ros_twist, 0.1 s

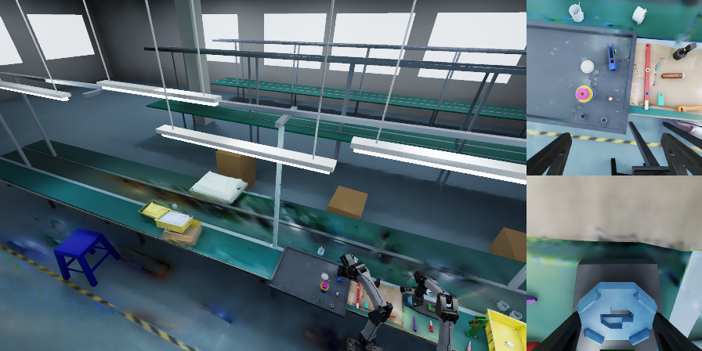R 425 -142 40, 1 0 -100, 99 -10 1, 72. L 271 367 330, 51 1 -86, 0 -100 -2, 92. Camera -861 589 1754, 80 25 -54, 30 -95 0

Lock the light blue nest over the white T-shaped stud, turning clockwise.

right_twist: {linear: {x: -0.002, y: 0.000, z: -0.008}, angular: {x: 0.02, y: 0.00, z: -0.03}}
right_gripper: {position: 0.065}
left_twist: {linear: {x: 0.000, y: 0.000, z: 0.000}, angular: {x: 0.00, y: 0.00, z: 0.00}}
left_gripper: {position: 0.092}
